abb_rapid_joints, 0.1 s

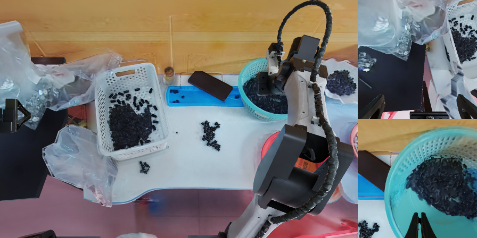R joints -21 113 94 -44 -14 -17, 463 -371 128, 51 5 -86, 0 -100 -6, 6. L joints 12 77 98 -84 5 12, 273 272 297, 45 0 -89, -2 -100 -1, 93. Camera 40 -101 728, 46 0 -89, -1 -100 0
T_ROB_R: MoveAbsJ [-21.3,112.6,94.0,-43.7,-13.7,-17.3], vmax, fine, tool0;
T_ROB_R: g_MoveTo 6.4;
T_ROB_L: MoveAbsJ [12.1,77.0,97.7,-84.4,5.1,11.9], vmax, fine, tool0;
T_ROB_L: g_MoveTo 93.2;

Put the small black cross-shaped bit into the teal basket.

T_ROB_R: MoveAbsJ [-22.7,121.3,103.2,-48.5,-8.6,-14.2], vmax, fine, tool0;
T_ROB_R: g_MoveTo 0.0;
